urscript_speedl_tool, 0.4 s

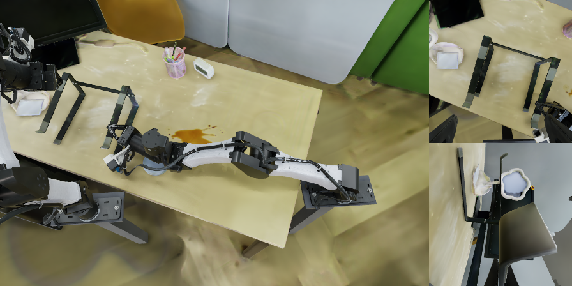R -348 849 448, -88 -6 48, -3 -98 -17, 4. L -475 648 484, -1 88 48, 100 -1 5, 92. Camera 955, -2 91 42, 100 2 0

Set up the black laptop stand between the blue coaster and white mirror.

speedl(in_tool([0.001, 0.008, 0.001, 0.00, 0.01, 0.02]), a=5) # right
rq_move(134) # right
speedl(in_tool([0.000, 0.000, 0.000, 0.00, 0.00, 0.00]), a=5) # left
rq_move(0) # left
